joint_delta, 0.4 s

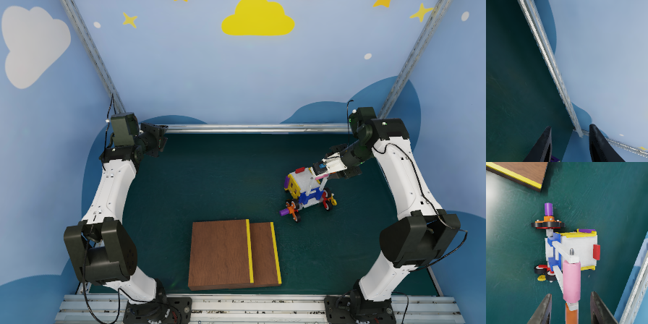R joints 4 100 108 -85 -21 -108, 348 -224 254, 19 36 -91, 88 34 32, 40. L joints 8 92 84 -22 23 -72, 483 311 295, 84 -26 -47, 42 -22 88, 35. Camera -126 36 892, 63 1 -78, 0 -100 -1

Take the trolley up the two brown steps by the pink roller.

R517487441567510519501 L500500500500500500499
